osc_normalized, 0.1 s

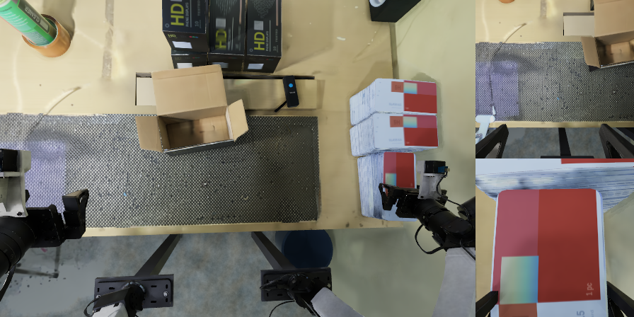R 279 -484 123, 48 -5 -88, -7 -100 2, 95. L 281 279 306, 47 0 -89, 0 -100 0, 95. Camera 302 10 769, 9 -9 -99, -1 -100 9

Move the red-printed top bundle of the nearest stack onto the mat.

[-0.002, 0.003, -0.001, -0.001, -0.001, -0.006, -1.00, 0.000, 0.000, 0.000, 0.000, 0.000, 0.000, -1.00]
